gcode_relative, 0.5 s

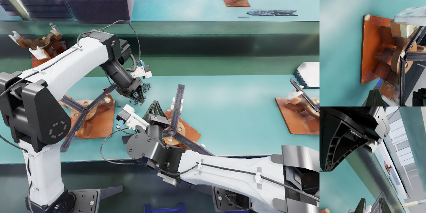R 291 2 182, 99 -5 -9, 6 -46 89, 18. L 342 54 131, -35 -54 -76, -46 -61 64, 2. Camera 69 -1 586, 47 -3 -88, -3 -100 2

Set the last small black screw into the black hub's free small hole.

T1 G91 G1 X-0.4 Y-0.1 Z-0.1 A0.0 B0.0 C0.0 S19.5
T2 G91 G1 X9.6 Y-21.9 Z23.8 A-6.8 B11.1 C14.2 S0.0
